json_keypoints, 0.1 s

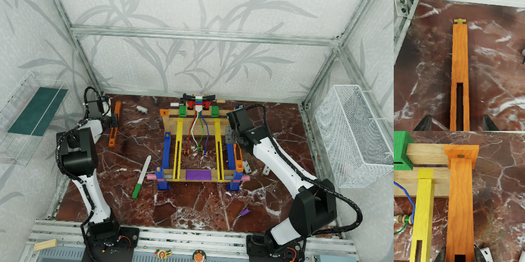R 380 -152 197, 64 3 -77, 4 -100 0, 24. L 523 437 58, 70 10 -71, 14 -99 0, 48. Camera -155 -23 967, 57 3 -82, 6 -100 0
{"right": {"points": [303.3, -155.4, 289.8, 378.9, -130.1, 197.3, 380.8, -174.2, 197.4]}, "left": {"points": [439.5, 425.0, 143.0, 527.8, 403.0, 57.7, 518.5, 470.5, 57.8]}}

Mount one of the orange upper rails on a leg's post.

{"right": {"points": [296.8, -157.1, 283.2, 375.6, -143.1, 193.3, 376.5, -163.1, 193.2]}, "left": {"points": [439.5, 425.1, 142.8, 527.9, 402.9, 57.6, 518.5, 470.6, 57.7]}}
